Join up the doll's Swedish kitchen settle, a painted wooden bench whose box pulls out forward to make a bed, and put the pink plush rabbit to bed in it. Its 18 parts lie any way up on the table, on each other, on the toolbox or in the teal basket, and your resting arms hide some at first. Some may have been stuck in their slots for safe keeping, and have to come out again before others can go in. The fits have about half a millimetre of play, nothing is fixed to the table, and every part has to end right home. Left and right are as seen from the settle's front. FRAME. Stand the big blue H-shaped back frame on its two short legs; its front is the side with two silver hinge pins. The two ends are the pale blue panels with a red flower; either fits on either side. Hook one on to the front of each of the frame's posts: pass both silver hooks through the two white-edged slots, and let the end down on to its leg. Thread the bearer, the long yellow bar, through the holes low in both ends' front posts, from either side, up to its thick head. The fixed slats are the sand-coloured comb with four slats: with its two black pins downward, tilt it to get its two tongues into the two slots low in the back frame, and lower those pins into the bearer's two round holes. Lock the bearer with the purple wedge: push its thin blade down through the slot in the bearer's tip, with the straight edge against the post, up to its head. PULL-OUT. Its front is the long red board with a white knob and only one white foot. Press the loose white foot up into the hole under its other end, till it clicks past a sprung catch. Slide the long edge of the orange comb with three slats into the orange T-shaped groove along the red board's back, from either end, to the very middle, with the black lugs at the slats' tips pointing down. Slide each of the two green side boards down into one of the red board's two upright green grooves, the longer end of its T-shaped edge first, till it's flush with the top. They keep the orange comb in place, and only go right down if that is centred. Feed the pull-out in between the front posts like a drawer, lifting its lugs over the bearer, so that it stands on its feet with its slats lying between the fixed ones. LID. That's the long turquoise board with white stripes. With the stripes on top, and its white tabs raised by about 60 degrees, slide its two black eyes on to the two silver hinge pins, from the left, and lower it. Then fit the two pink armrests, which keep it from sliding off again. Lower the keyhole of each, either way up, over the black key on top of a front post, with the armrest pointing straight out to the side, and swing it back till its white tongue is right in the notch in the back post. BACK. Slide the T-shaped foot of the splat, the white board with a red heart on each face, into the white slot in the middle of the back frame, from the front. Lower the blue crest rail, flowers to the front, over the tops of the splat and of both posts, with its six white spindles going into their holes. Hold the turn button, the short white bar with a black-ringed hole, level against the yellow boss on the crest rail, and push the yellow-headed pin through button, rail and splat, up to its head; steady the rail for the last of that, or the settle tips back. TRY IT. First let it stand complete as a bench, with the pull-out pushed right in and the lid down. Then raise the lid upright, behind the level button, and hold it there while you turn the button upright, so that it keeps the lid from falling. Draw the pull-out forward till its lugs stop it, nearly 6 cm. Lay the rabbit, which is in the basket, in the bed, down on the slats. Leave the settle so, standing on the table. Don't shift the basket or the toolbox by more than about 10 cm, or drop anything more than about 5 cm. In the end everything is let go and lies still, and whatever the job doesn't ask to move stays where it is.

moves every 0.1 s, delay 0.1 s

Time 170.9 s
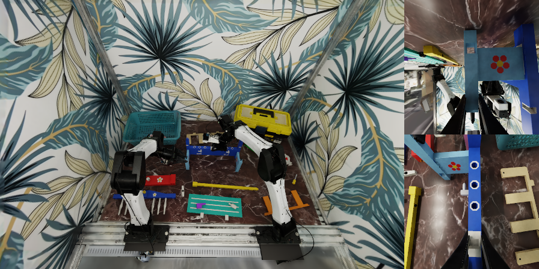C550 R521699391453588505504497600018 L484695369588547500503494600020

R499499498 L500512499498500503490
R499499498 L500512499498500503490
R499499498 L500512499497500503490
R499499498 L500512499497500503490
R499499498 L500512499497500503490
R499499498 L500513499497500503490
R499499498 L500514499497500503490
R500499498 L500515499497500504490
R499499498 L500516500497500504490
R499499498 L500517500497500504490
R499499498 L500519500497500503490
R499499498 L500520500497500504490
R499499498 L500521500497500504490
R499499498 L500522500497500504490
R499499498 L500522500497500505490
R499499498 L499522500497500505490
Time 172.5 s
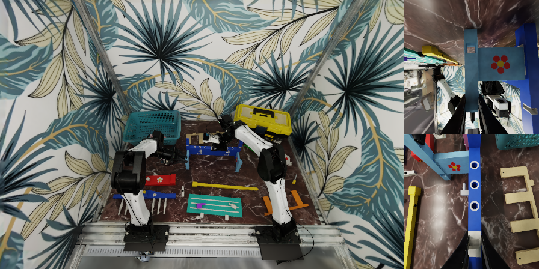C550 R522699391453588505505497600018 L484695369589546500503494600020

R499499498 L499522500497500505490
R498499497 L499522500497500505490
R498499497 L499522500497499506490
R498499497 L499521500497499506490
R498499497 L499521500497499506490
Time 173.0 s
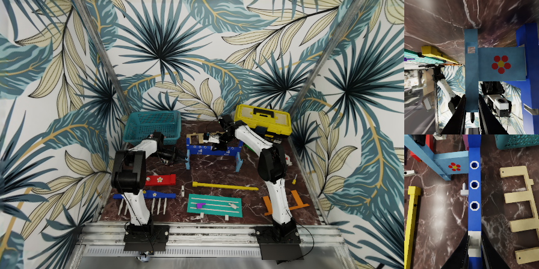C550 R522699391453588505505497600018 L485695369589545500503493600020

R498499497 L498521500497499507490
R498499497 L498521500497499507490
R498499497 L498521500497499507490
R498499497 L498521500497500507490
R498499497 L498522500497500507490
R498499497 L498524500497500507490
R498499497 L498525500497500507490
R498499497 L498526501497500507490
R498499497 L498527501497500508490
R498499497 L498529501497500508490
